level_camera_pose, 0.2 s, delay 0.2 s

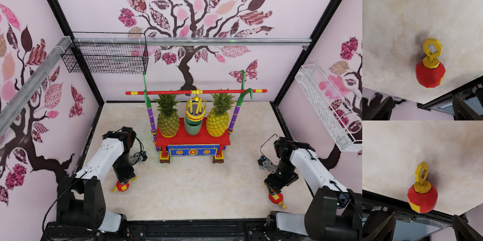R 417 790 276, 12 97 -20, 86 0 51, 77. L -260 782 330, -23 97 -11, 57 4 -82, 80. Camera 880, 0 77 63, 100 0 0
R604698319512597480586500551077 L435695332477597489557504418080

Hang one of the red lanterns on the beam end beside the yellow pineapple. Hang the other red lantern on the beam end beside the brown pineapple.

R604698318512597478586501551077 L435698330479596484556499417081
